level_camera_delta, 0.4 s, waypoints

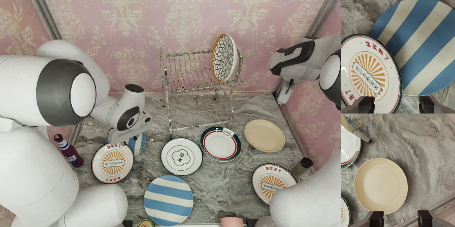R 510 677 652, -6 99 -15, 54 16 82, 36. L -189 771 487, -20 96 -18, 73 27 63, 48. Camera 871, -1 77 64, 100 1 0

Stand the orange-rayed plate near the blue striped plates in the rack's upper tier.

R510586501490494509505 L500497499501500501501
